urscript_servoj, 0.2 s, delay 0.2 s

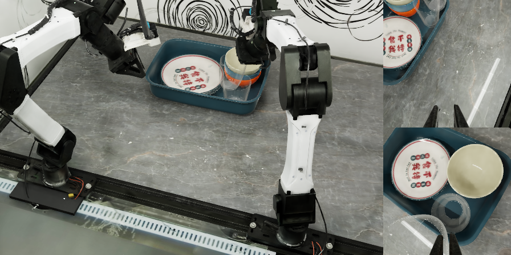R joints 24 105 91 -44 -12 -2, 409 -79 188, 39 40 -83, 53 -83 -16, 7. L joints -17 65 62 -58 25 38, 235 158 222, 29 -53 -80, -88 -48 0, 18. Camera -765 -302 1089, 68 22 -70, 31 -95 0
servoj([0.4204, 1.8280, 1.5811, -0.7631, -0.2092, -0.0266]) # right
rq_move(236) # right
servoj([-0.2890, 1.1420, 1.0837, -1.0093, 0.4441, 0.6612]) # left
rq_move(204) # left

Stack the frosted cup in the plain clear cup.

servoj([0.4043, 1.8575, 1.5304, -0.6249, -0.1230, 0.0507]) # right
rq_move(248) # right
servoj([-0.2879, 1.1469, 1.0837, -1.0093, 0.4452, 0.6612]) # left
